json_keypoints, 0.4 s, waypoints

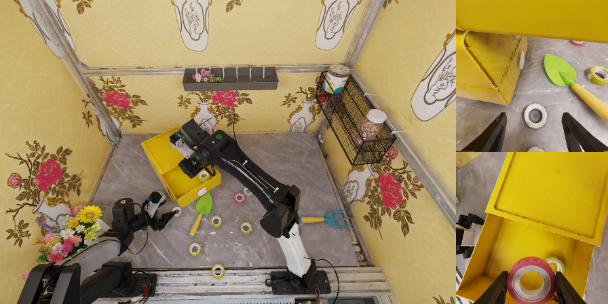R 329 77 266, 34 43 -84, 79 -62 0, 51. L 260 190 77, 63 -63 -45, -71 -70 -1, 65. Camera -131 -62 885, 65 0 -76, -1 -100 -2
{"right": {"points": [288.7, 25.1, 366.7, 301.2, 98.7, 266.3, 357.4, 54.9, 266.4]}, "left": {"points": [184.5, 266.3, 131.0, 230.2, 160.7, 76.6, 290.4, 220.2, 77.5]}}

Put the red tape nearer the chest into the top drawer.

{"right": {"points": [286.8, 23.9, 366.4, 300.6, 96.3, 265.9, 353.8, 54.9, 266.0]}, "left": {"points": [180.0, 266.0, 121.0, 225.8, 160.9, 65.6, 286.0, 221.1, 66.7]}}
